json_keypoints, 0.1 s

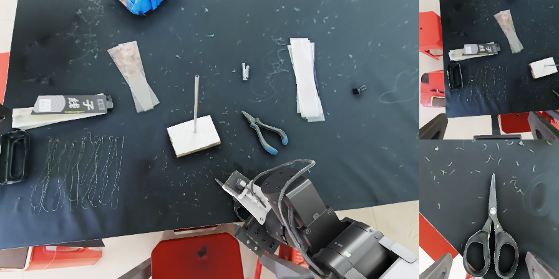R 171 -87 16, 28 33 -90, 75 -66 -1, 86. L 270 265 303, 45 -2 -89, -1 -100 2, 92. Camera 151 10 555, 31 -4 -95, -6 -100 2
{"right": {"points": [138.0, -126.4, 124.1, 131.8, -51.7, 16.5, 210.7, -121.8, 15.1]}, "left": {"points": [215.8, 267.9, 410.0, 269.2, 209.4, 303.9, 270.9, 321.4, 302.1]}}

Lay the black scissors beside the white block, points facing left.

{"right": {"points": [138.7, -127.1, 123.2, 146.7, -64.8, 15.8, 195.6, -108.9, 14.1]}}
